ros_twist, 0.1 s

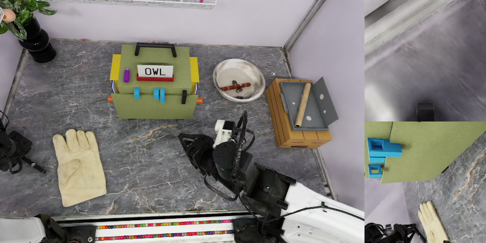R 227 -46 183, 69 57 -44, -25 -38 -89, 30. L 255 475 16, 22 32 -92, 84 -55 1, 28. Camera 12 22 734, 44 -10 -89, -5 -99 9

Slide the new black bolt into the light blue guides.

right_twist: {linear: {x: 0.005, y: -0.004, z: 0.003}, angular: {x: 0.00, y: 0.02, z: -0.03}}
right_gripper: {position: 0.030}
left_twist: {linear: {x: 0.000, y: 0.000, z: 0.000}, angular: {x: 0.00, y: 0.00, z: 0.00}}
left_gripper: {position: 0.027}
